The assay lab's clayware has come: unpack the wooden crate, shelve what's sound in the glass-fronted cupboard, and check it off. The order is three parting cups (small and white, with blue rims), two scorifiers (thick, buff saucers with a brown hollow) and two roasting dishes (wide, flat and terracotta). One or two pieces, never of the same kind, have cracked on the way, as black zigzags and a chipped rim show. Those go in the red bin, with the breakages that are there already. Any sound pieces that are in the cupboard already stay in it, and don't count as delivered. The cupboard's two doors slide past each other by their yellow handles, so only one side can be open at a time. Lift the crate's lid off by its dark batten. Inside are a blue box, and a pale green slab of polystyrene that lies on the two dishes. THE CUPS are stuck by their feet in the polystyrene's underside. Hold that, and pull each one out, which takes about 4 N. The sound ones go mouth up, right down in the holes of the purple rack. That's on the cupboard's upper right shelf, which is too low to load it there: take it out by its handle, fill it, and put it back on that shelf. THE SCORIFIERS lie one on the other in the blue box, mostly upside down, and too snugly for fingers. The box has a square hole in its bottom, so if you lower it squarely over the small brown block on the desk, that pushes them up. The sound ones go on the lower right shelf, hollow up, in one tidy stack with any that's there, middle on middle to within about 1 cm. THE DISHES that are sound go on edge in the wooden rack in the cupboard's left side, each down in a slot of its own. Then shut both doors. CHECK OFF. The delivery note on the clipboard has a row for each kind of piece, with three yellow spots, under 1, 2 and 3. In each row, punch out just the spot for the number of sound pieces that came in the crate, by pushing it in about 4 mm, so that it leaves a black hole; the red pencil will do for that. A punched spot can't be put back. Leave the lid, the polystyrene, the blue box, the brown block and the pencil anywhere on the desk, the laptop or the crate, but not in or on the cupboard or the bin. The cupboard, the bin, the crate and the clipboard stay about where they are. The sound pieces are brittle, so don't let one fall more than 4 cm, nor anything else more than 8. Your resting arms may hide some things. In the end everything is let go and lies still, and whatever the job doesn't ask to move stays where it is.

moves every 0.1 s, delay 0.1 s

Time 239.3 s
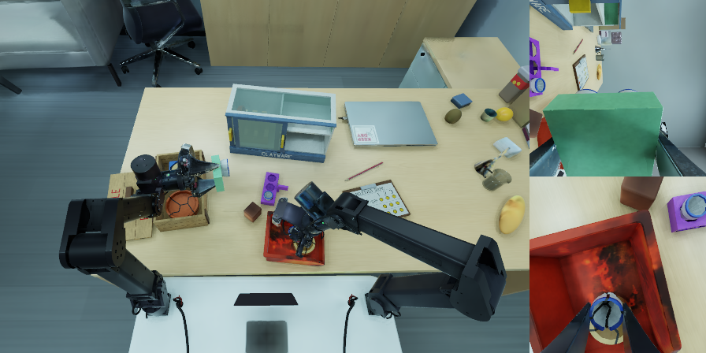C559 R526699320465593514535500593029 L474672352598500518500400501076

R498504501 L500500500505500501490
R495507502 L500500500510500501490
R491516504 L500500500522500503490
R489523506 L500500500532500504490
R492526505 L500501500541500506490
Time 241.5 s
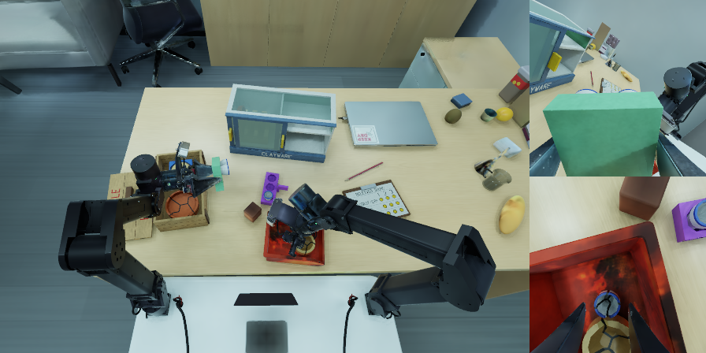C559 R522701322460591512538504592041 L474672352598500518515442420076

R497468500479515524500
R490469504474518531500
R478469513472520535500
R469466521473520536500
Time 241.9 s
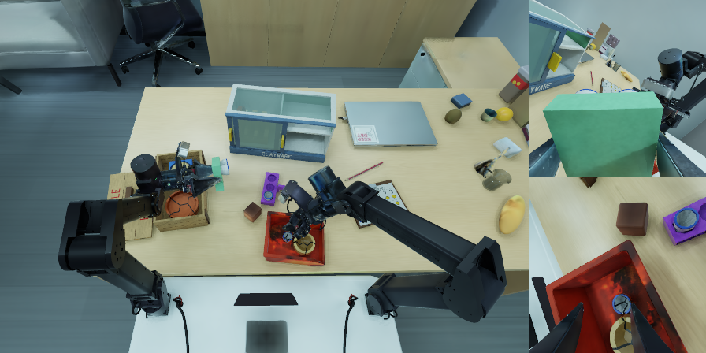C559 R520690326433574501551544574043 L474672352598500518515442420076

R463466527472520536500
R462465530472520537500
R462465532472521537500
R463462534473521538500
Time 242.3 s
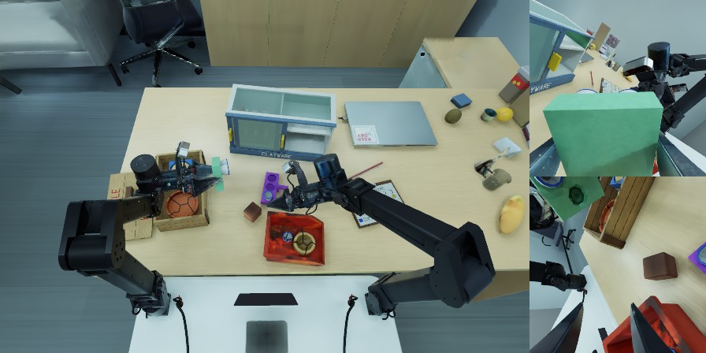C559 R506680336409540503539584537043 L474672352598500518515442420076

R465462533475520536500
R469462530477518533500
R479470523483514525500
R487478516489510518500
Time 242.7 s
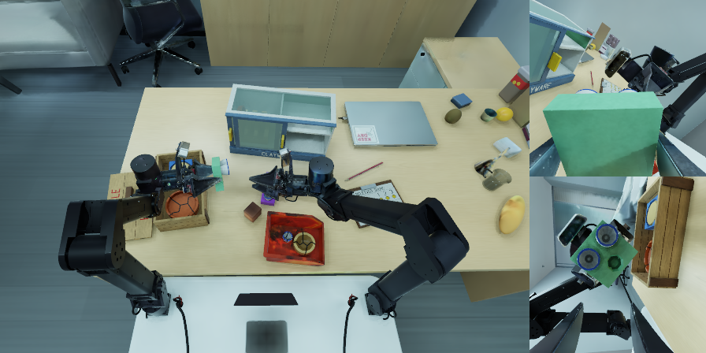C559 R493669347402508518508600504043 L474672352598500518515442420076

R494487508495506509500
R498493504498503504500
R500495502
R500496501
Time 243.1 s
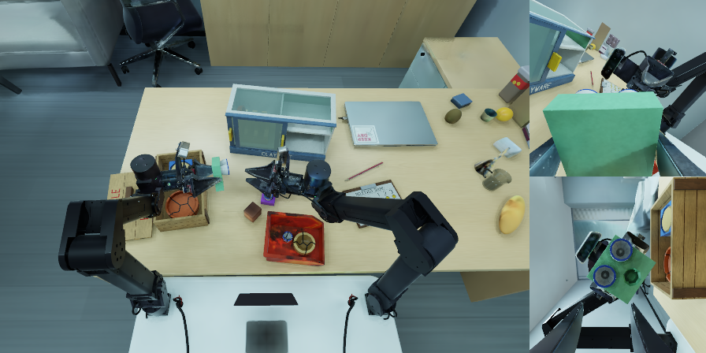C559 R492667349402502522502600497043 L474672352598500518515442420076

R500496501
R500496501
R500497501
hold
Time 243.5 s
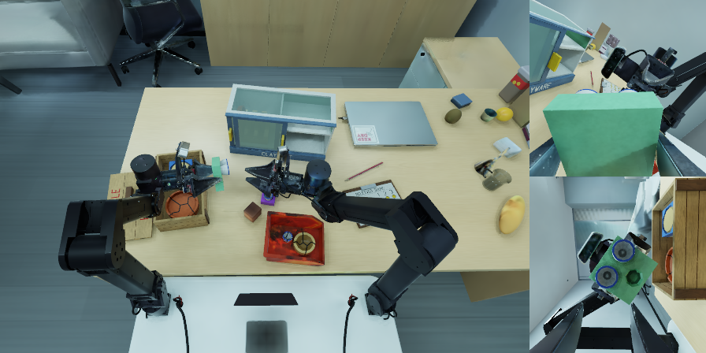C559 R492667349403501522501600498043 L474672352598500518515442420076

hold
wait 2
R495499501
R490499503
R479500507
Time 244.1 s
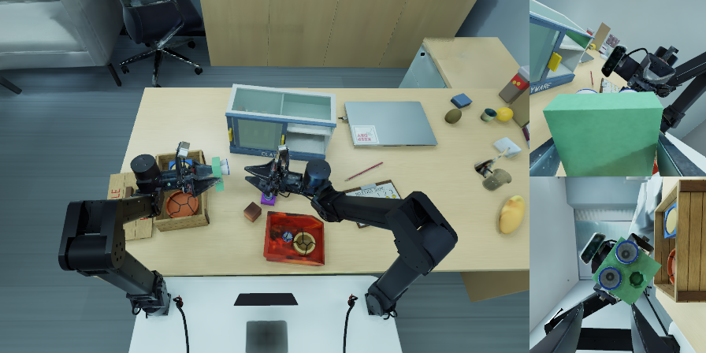C559 R490665349403500522500600499043 L474672352598500518515442420076

R472503509
R472504508
R475504507
R484504506
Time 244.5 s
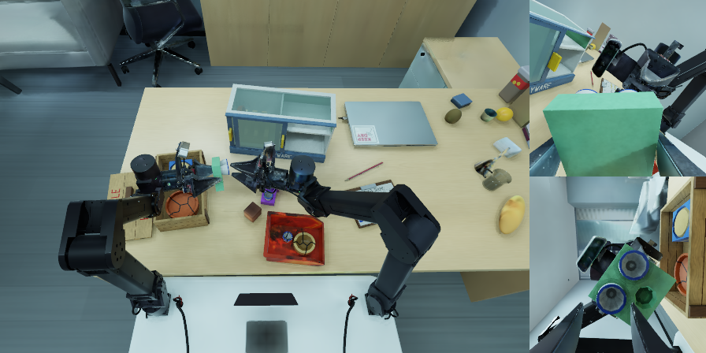C559 R480665352402500522500600499043 L474672352598500518515442420076

R491504503
R496504502499500499473
R498503500499500499473
R499504500499500499484
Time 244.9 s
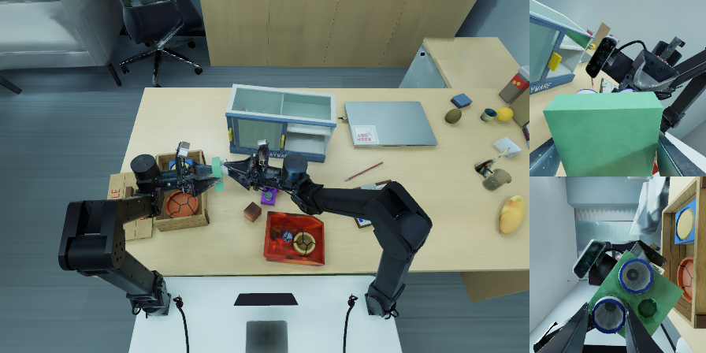C559 R477665353403500522500600499030 L474672352598500518515441420076

R500503500499500499488
R500503500499500499488
R500504500499500499488
R499503499
R500503499
R500503499
R500503499
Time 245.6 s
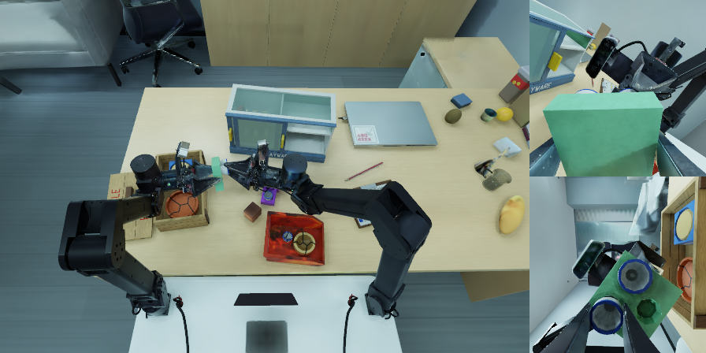C559 R477665353403501523500600498030 L474672352598500518515441420076

R500502499
R500502499
R500502499
R500502499
R500502500
R500502500
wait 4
R502501500
R503502500
R510502502
R516502503
R523507504503498494490
R529512508505498488490 L497500503
